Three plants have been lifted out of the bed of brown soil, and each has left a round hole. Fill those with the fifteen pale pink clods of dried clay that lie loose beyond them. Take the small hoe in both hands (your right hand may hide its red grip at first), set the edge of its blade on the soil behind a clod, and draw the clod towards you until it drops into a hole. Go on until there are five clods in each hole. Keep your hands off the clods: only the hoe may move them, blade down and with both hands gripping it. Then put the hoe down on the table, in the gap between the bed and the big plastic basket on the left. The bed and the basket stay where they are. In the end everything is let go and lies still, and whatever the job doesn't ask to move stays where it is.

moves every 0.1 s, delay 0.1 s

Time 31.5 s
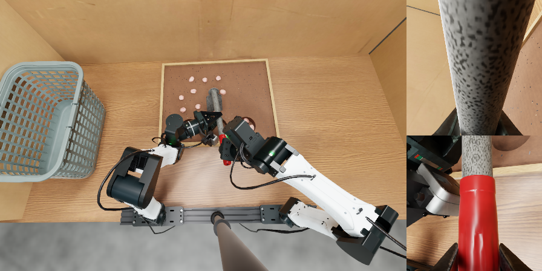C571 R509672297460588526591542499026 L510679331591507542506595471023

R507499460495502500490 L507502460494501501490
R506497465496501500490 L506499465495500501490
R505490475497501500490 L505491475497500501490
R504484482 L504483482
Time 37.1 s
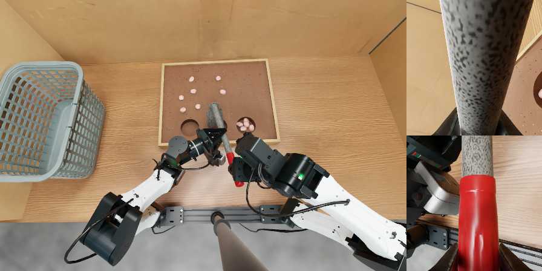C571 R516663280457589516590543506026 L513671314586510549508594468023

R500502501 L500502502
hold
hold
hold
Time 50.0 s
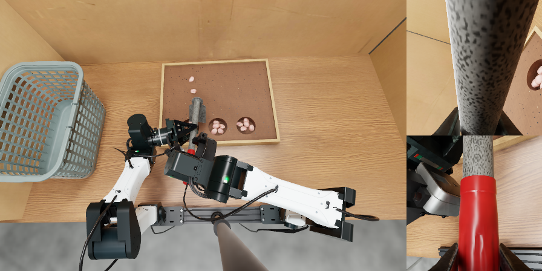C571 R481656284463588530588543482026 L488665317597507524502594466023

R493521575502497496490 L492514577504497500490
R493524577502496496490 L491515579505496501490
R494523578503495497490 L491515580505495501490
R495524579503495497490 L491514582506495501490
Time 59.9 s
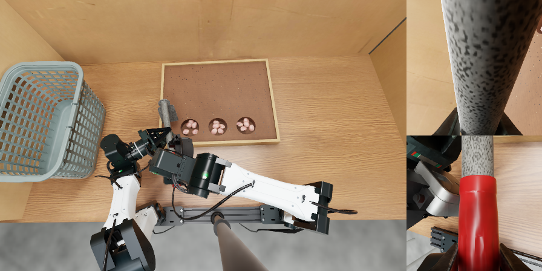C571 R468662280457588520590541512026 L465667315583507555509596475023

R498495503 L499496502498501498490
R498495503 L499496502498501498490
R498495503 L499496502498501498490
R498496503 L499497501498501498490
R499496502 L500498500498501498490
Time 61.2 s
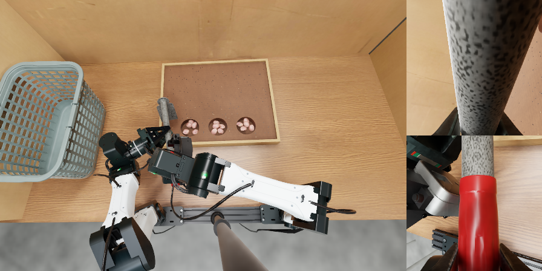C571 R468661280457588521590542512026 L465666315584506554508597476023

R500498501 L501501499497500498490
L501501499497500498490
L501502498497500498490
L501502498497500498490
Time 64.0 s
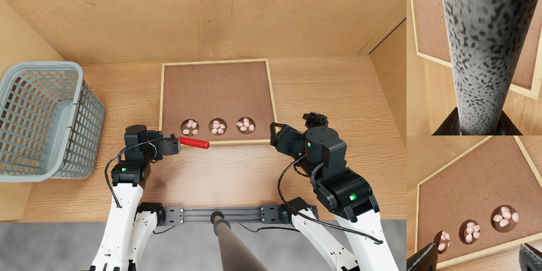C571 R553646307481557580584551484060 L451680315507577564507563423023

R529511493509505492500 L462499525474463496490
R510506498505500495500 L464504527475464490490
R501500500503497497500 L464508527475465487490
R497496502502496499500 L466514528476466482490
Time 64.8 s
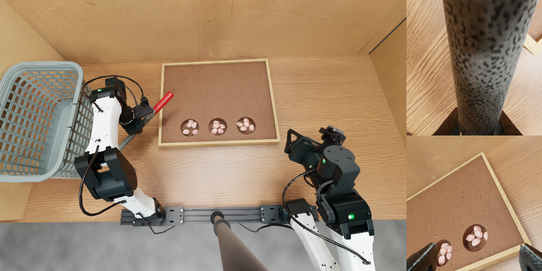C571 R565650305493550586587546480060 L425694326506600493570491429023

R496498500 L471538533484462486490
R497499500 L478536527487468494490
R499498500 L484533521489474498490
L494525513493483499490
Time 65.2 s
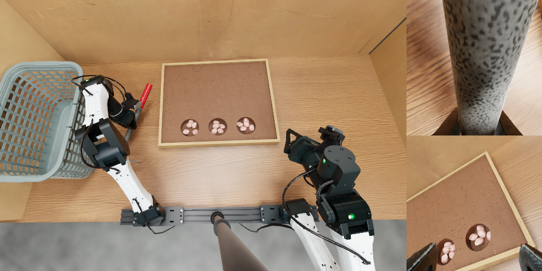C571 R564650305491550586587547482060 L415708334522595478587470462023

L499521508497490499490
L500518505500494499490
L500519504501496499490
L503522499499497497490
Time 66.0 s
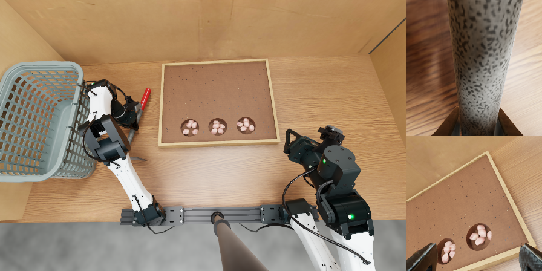C571 R563650305490550586587547483060 L413717336523594476592471474023

L502513500499500496490
L502513500499500496490
L502512500500500496490
L502509501500500497490
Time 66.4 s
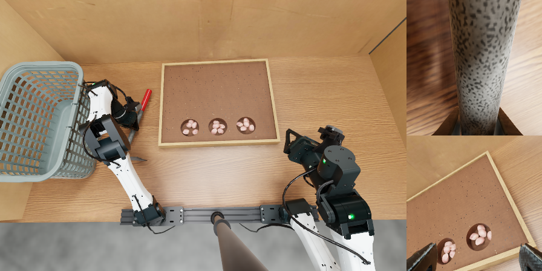C571 R563650305490550586587547483060 L414718336524594476592470474023

L501506501
L501503501
hold
hold
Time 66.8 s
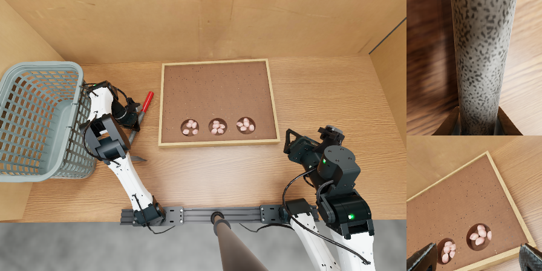C571 R563650305490550586587547483060 L414720336526593475591468475023

hold
hold
hold
L500499500500501500528
L500499500500501500528
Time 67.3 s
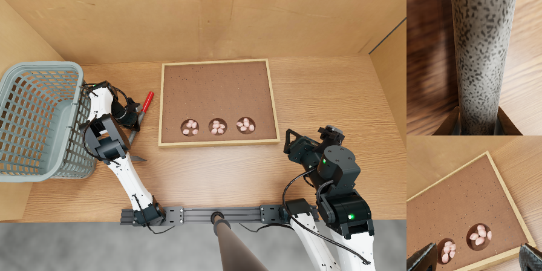C571 R563650305490550586587547483060 L414720336526593476591468474025

L500498499500500501521
L494501499499499504500
L494492498500499505500
L494483498501499506500
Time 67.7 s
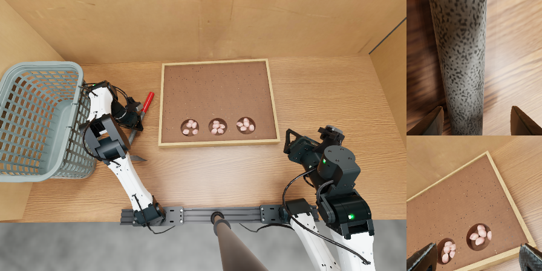C571 R563650305490550586587547483060 L416719336530593477589464473049

L498463495507498508500
L502442492512498510500
L508424488517498512500
L514418486520497512500
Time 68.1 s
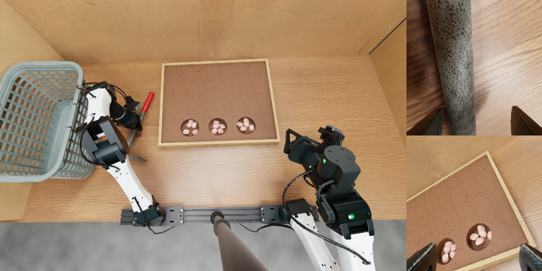C571 R563650305490550586587547483060 L416712335526595485590470469049

L515436485516497510500
L517456485510497507500
L513478489503496504500
L509489491500496503500
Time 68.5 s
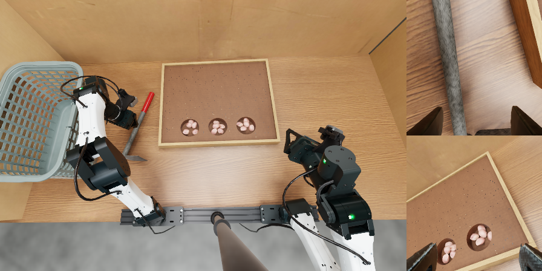C571 R563650305490549586587547483060 L419694333518598504592484464049

L505492494499495503500
L505490495499496503500
L504489496500496503500
L504489496500496503500
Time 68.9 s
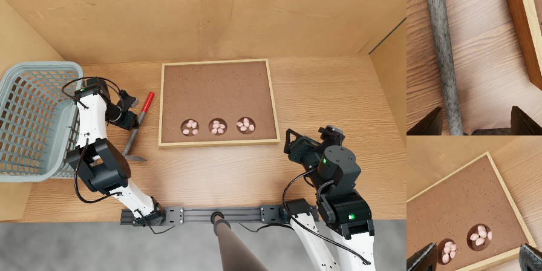C571 R563650305490549586587547483060 L420694332518598504592484465049

L503490495499496503500
L500494496499497502500
L499499497
L499501497
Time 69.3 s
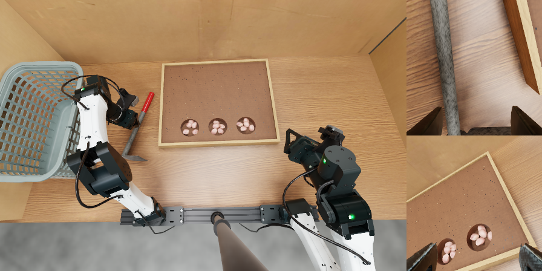C571 R563650305490549586587547483060 L421691332516598507594487467049

L499501498
L500500498
hold
hold
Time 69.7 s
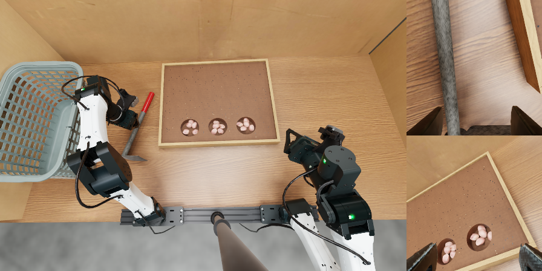C571 R563650305490549586587547483060 L421691331515599506594487468049

hold
hold
hold
hold
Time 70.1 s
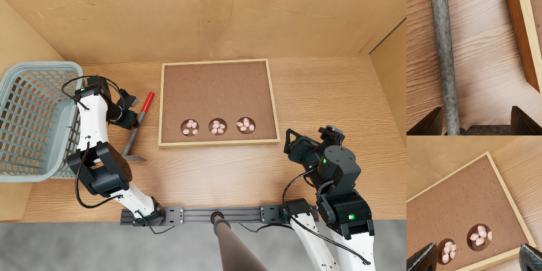C571 R563650305490549586587547483060 L421691331516599506594487468049

hold
hold
hold
hold
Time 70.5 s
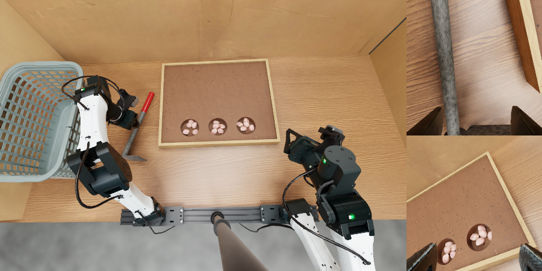C571 R563650305490549586587547483060 L421691331516599506594487468049

hold
hold
hold
hold
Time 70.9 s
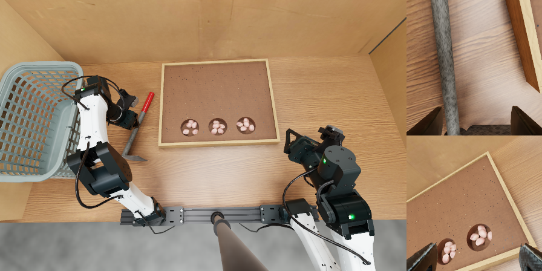C571 R563650305490549586587547483060 L421691331516599506594487468049

done
